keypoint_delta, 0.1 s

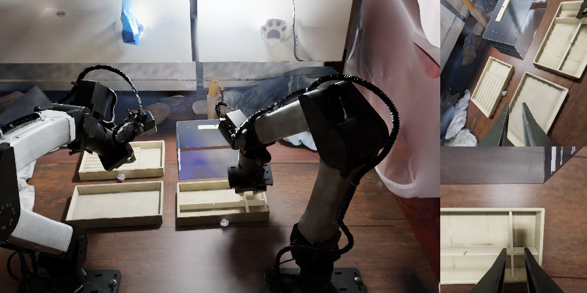R 68 715 809, 0 94 34, 100 -3 8, 28. L -216 607 815, 33 76 56, 49 37 -79, 20. Camera 761, 0 58 81, 100 0 0

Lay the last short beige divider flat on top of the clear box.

R498518510484495506493499510 L500500500502502496498498504
